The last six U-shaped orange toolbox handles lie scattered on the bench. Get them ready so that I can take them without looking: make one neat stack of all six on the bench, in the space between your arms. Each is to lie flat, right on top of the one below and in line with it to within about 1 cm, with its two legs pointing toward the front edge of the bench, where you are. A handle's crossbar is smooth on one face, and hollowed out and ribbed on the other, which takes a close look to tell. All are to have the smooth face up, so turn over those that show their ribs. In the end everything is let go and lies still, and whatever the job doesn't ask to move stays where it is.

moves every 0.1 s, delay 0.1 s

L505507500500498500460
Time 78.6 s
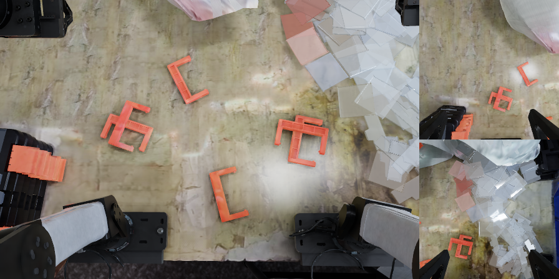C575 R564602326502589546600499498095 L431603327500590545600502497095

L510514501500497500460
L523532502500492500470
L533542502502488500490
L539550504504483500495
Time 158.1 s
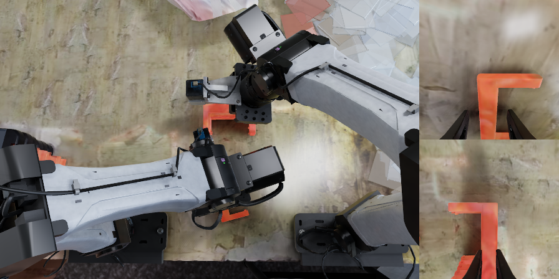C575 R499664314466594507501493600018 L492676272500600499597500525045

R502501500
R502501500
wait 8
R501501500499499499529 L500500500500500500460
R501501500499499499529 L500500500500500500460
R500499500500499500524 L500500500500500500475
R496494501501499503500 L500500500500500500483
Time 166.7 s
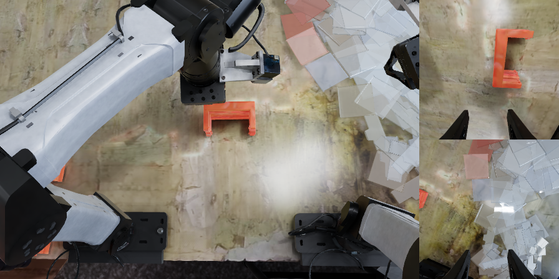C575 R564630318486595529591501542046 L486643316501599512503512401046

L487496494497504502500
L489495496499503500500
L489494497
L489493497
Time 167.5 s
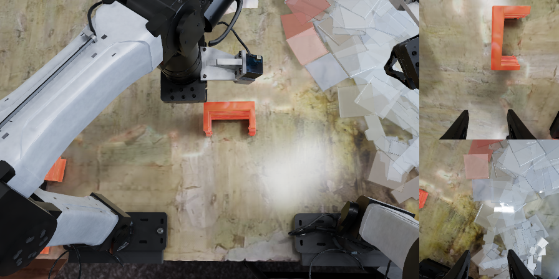C575 R564630318486595529591501542046 L481641315499599511500511401046

L496499495
L497499496
L497499496
L497499496
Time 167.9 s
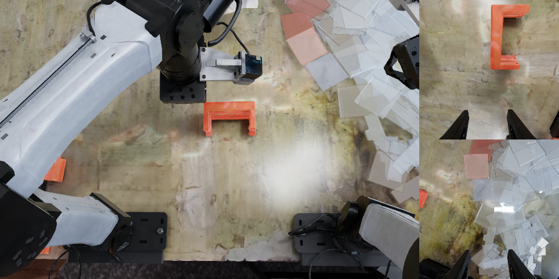C575 R564630318486595529591501542046 L480641315499599511499511401046

L499500497
L500501498
hold
hold
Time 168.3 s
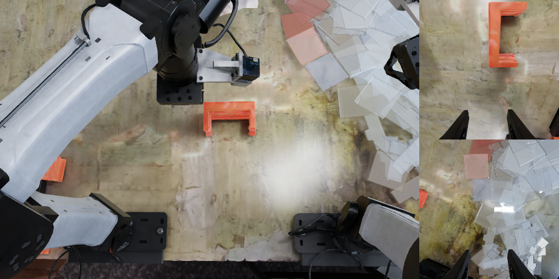C575 R564630318486595529591501542046 L480640314499599511499511401046

hold
hold
hold
hold
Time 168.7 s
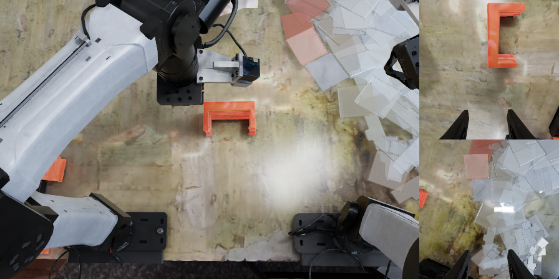C575 R564630318486595529591501542046 L480641314500599510499510401046

hold
hold
hold
hold
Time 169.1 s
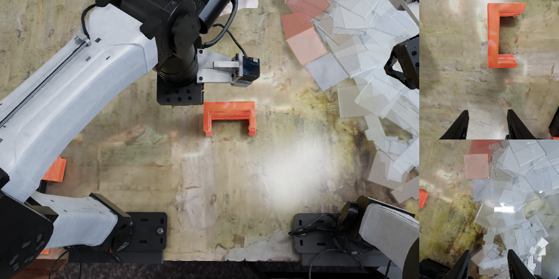C575 R564630318486595529591501542046 L480641314500599510499510401046

hold
hold
hold
hold
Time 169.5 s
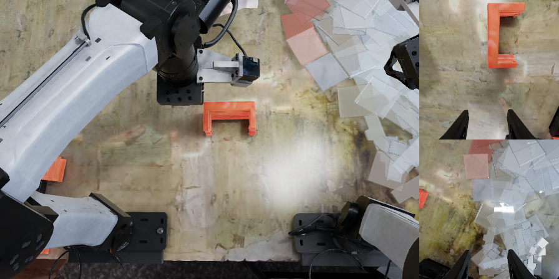C575 R564630318486595529591501542046 L480641314500599510499510401046

hold
hold
hold
hold
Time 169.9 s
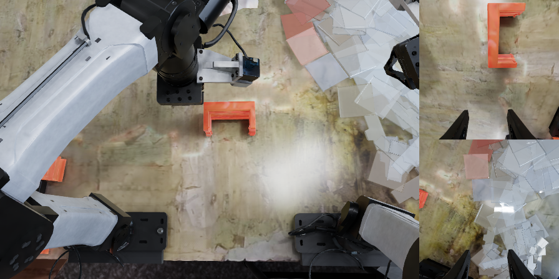C575 R564630318486595529591501542046 L480641314500599510499510401046

done
